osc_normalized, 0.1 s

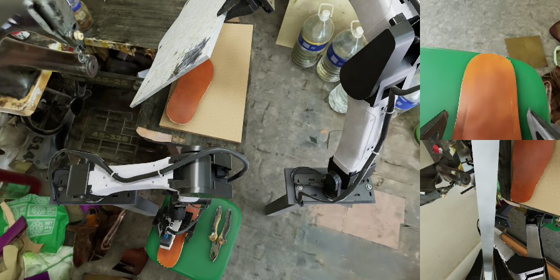R 318 -24 280, -16 72 -68, -33 -68 -65, 9. L -117 135 -237, -71 17 -68, 24 97 0, 91. Camera -117 2 716, 34 1 -94, 0 -100 -1

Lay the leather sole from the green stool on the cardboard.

[0.001, -0.002, 0.000, 0.000, 0.000, 0.000, 1.00, 0.002, 0.005, -0.013, 0.004, 0.000, 0.000, -1.00]
